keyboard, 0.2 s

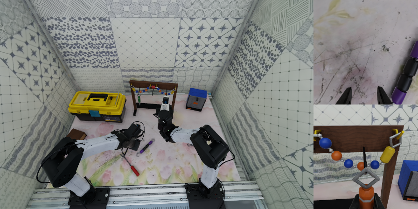R 70 649 559, 13 2 99, 99 0 -13, 15. L -129 829 363, 12 93 35, 94 1 -34, 34. Camera 876, 1 77 64, 100 -2 0

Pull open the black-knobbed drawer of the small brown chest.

R> d1 f4 w3 x15 L> a28 r1 i1 q8
